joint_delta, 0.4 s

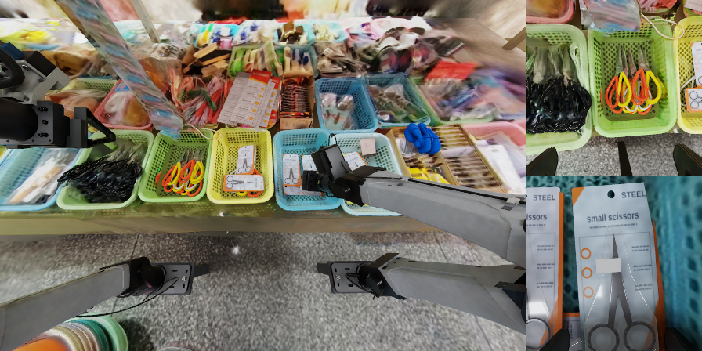R joints 26 87 40 -16 12 27, 305 -200 49, 48 0 -88, -6 -100 -3, 73. L joints 13 78 99 -85 7 12, 277 353 328, 47 -2 -88, -2 -100 2, 92. Camera 54 -11 575, 46 0 -89, -1 -100 -1

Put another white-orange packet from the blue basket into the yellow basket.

R504501495498492492499
